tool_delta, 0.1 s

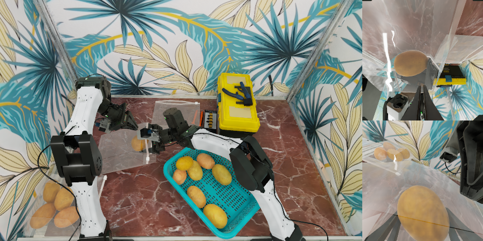R -142 747 485, -92 40 -1, -16 -33 93, 73. L -162 672 505, 61 79 0, 0 0 100, 4. Camera 875, 2 78 63, 100 -3 0

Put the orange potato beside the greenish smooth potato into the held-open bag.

R493494513499498501480 L497504497498498500496
